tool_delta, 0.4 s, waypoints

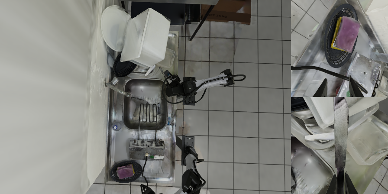R 142 1175 230, -47 62 63, 75 -9 65, 11. L -16 1206 -518, -56 74 36, -41 -63 66, 32. Camera 1480, 0 100 8, 100 0 0

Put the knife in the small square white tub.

R538558505489526536489 L500500500500500500501
